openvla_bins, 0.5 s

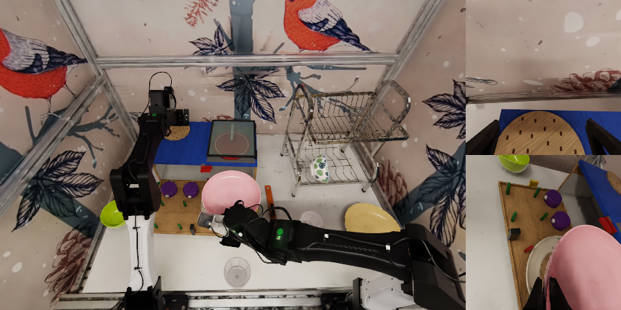R -44 199 642, -61 -1 79, 29 -93 21, 6. L -245 -168 896, 1 -26 97, 100 1 -1, 89. Camera 797, -1 -64 -77

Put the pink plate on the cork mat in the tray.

121 132 140 128 127 128 0 128 128 128 128 128 128 253
